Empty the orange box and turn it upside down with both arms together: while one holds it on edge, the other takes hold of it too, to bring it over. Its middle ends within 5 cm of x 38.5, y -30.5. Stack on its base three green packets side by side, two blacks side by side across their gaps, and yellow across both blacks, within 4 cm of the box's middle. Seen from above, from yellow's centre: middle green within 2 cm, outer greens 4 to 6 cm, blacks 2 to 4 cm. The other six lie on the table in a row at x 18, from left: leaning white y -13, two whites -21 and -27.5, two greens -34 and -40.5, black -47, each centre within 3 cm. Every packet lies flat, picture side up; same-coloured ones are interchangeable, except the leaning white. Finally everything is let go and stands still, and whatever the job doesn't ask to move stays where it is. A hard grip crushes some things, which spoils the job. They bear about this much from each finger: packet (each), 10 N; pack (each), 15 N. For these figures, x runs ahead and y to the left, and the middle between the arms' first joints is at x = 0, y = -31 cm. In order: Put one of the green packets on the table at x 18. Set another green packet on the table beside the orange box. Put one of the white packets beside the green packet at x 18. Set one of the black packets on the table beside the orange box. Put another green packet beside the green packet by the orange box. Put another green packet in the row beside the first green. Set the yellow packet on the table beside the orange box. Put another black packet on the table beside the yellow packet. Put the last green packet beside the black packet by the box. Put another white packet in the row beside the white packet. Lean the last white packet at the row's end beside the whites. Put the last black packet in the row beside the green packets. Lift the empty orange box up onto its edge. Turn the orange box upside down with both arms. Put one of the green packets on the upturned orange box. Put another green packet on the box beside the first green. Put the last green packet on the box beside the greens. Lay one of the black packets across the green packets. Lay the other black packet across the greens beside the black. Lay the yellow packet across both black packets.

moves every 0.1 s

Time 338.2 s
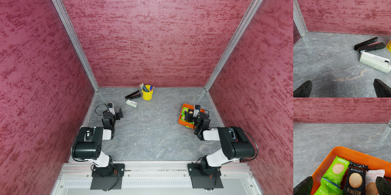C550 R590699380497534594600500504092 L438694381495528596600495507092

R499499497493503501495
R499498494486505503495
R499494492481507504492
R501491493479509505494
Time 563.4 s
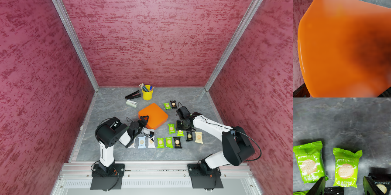C550 R567712348502597524600500491055 L502708364554531578477595479091

L506488507500500501500
L507496507494500508500
L508503508489500515500
L507508506486501519500
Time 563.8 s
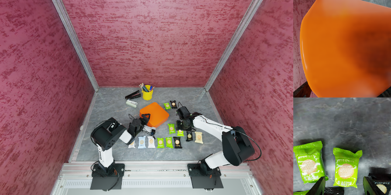C550 R567712348502597524600500491055 L505705367552535578473593476091

L497514499486500518500
L487518492488500515500
L482516486490500512500
L483510485493501509500
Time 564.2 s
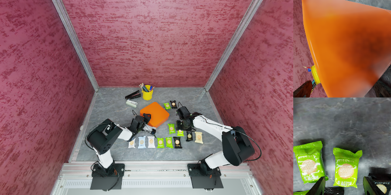C550 R567712348502597524600500491055 L504708366548549573463587467091

L484505485495501507500
L483504486496501506500
L482500486496501506500
L482495485496501506500
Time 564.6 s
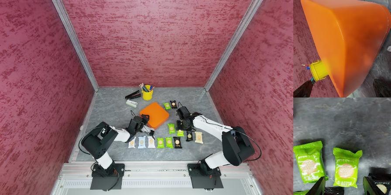C550 R567712348502597524600500491055 L501707363546551573461585465091

L477485491496498505500
L470479496496496505500
L461486504495492505500
L458492509495490505500
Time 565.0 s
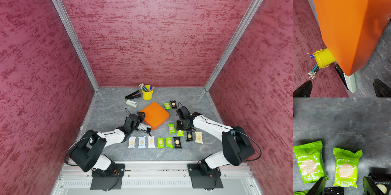C550 R567712348502597524600500491055 L493699364542550576463585464091

L459497513495489505500
L460496514495489504500
L460491516497489503500
L463488516498490502500
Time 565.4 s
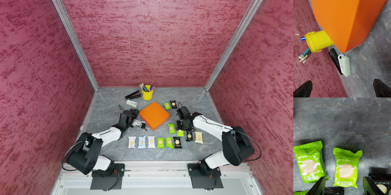C550 R567712348502597524600500491055 L478697370528553580468583455091

L474490511498493502500
L479492508498495502500
L482493506498496502500
L480493506498495502500
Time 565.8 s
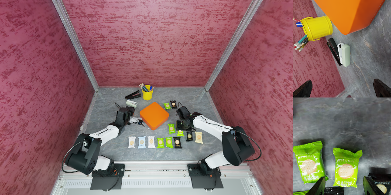C550 R567712348502597524600500491055 L471695374521554581471583452091

L483492506499496502500
L486492505499497502500
L488493504499497502500
L489494503
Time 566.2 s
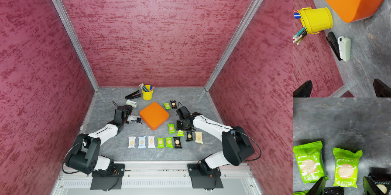C550 R567712348502597524600500491055 L467694376518554582473583451091

L490494503499498501500
L489495503499498501500
L490494503
L493495501
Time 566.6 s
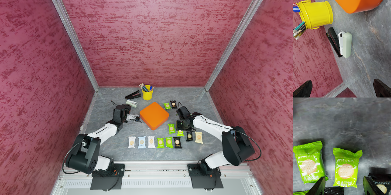C550 R567712348502597524600500491055 L465693377515554583475583451091

L496496500
L498497499
L499497499
L499497499
L499497499
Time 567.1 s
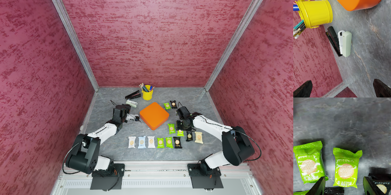C550 R567712348502597524600500491055 L464693377515554583475583450091

L499497499
L500497499
L501498499
hold
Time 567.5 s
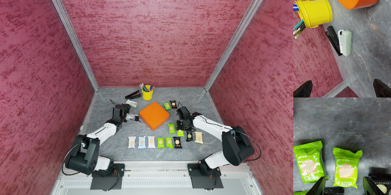C550 R567712348502597524600500491055 L463692377515555582474582450091

hold
hold
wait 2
R502503498500504500500
R504507496500509500500
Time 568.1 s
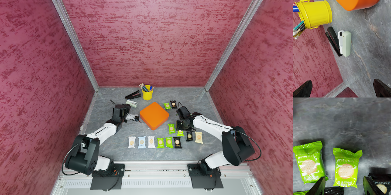C550 R567712348502597524600500491055 L464692377515555582473582450091

R504513496500508500500
R505519496500506499500
R506522495499504498500
R505516496500503498500
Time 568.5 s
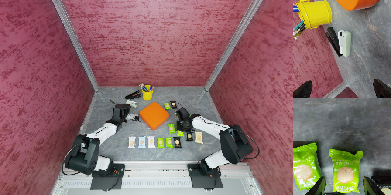C550 R567715348503597523599500485055 L464692377515555582473582450091

R505512498
R504511498
R504513497
R505515496
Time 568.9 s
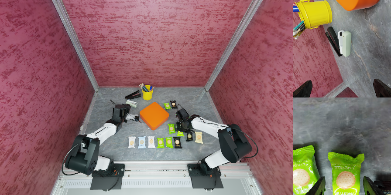C550 R568718348503597524599501484055 L464692377515555582473582450091

R504515496
R504512496
R504509497
R504506497
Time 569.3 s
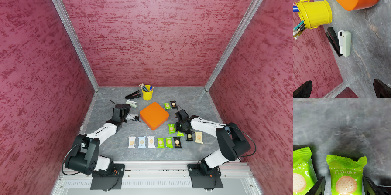C550 R567720349503597524599501484055 L464692377515555582473582450091

R504506496
R505506495
R505506494
R504505495
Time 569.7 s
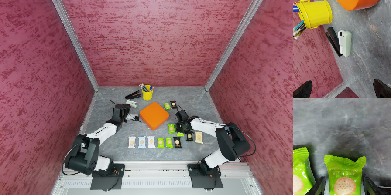C550 R568721348504597524599500483055 L464692377515555582473582450091

R503503497
hold
hold
R500500499499500500481
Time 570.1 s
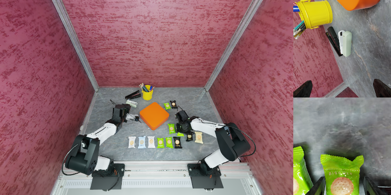C550 R569722348505597524599499483051 L464692377515555582473582450091

R500500500499500500481
R500500500499500500489
R500500499
R500500499
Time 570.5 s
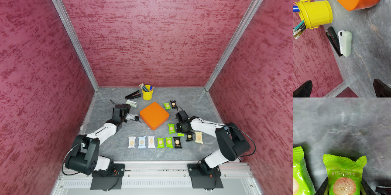C550 R569722348505597524599499483039 L464692377515555582473582450091

hold
R500488499
R500477499
R499457501
R498439503
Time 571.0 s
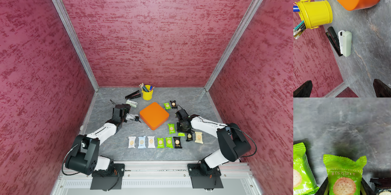C550 R569716347506598521598497483039 L464692377515555582473582450091

R498428503503500502500
R501427498
R503452492
R505475489
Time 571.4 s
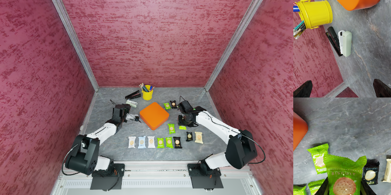C550 R567697350505597525599500483039 L464692377515555582473582450091

R505491489
R503494493
R501492498
R500492500
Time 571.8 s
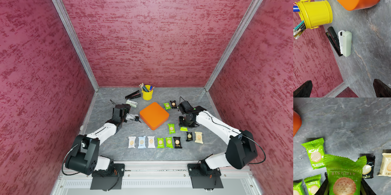C550 R569697347506598521598497483039 L464692377515555582473582450091

R499492501503499502500
R498493502503499502500
R498495502
R498498502
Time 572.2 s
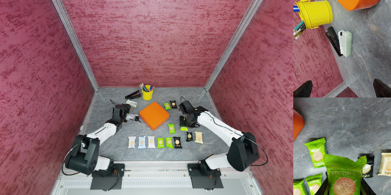C550 R569696347505597523599499483039 L464692377515555582473582450091

R498499502
R498499502
R499499502
R499499502
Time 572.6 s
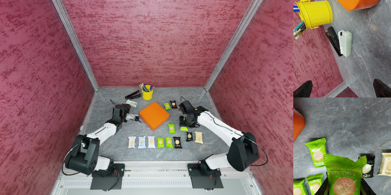C550 R568695347505597523599499483039 L464692377515555582473582450091

hold
hold
R487497509500494500500
R475494517500488500500
